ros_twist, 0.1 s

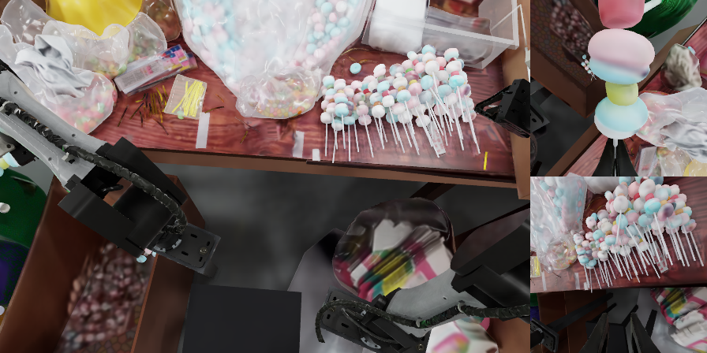R 391 -244 241, 34 46 -82, 16 -89 -43, 22. L 29 465 197, -7 29 -95, 44 87 23, 3. Camera -65 -25 814, 32 14 -94, 40 -92 0

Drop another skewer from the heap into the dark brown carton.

right_twist: {linear: {x: 0.000, y: 0.000, z: 0.000}, angular: {x: 0.00, y: 0.01, z: -0.02}}
right_gripper: {position: 0.022}
left_twist: {linear: {x: -0.060, y: -0.030, z: -0.009}, angular: {x: 0.02, y: -0.01, z: 0.25}}
left_gripper: {position: 0.001}
